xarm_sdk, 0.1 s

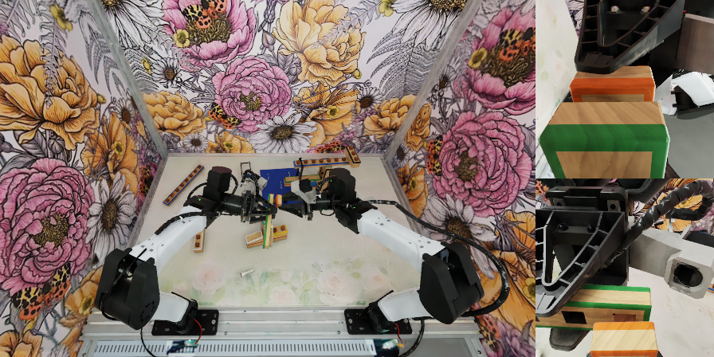R 281 1 263, 6 98 -16, 99 -4 15, 30. L 240 33 269, -17 -98 -14, -17 -11 98, 38. Camera -124 54 866, 64 -1 -77, -1 -100 1
right.set_servo_cartesian([281.3, 0.9, 262.7, 137.6, -77.3, 129.5])
right.set_gripper_position(280)
left.set_servo_cartesian([240.2, 32.9, 269.1, 97.9, -8.4, -11.1])
left.set_gripper_position(351)

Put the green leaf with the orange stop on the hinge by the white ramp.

right.set_servo_cartesian([281.2, 0.8, 262.4, 138.1, -77.3, 129.1])
right.set_gripper_position(0)
left.set_servo_cartesian([240.5, 32.9, 268.9, 98.0, -8.3, -10.9])
left.set_gripper_position(298)
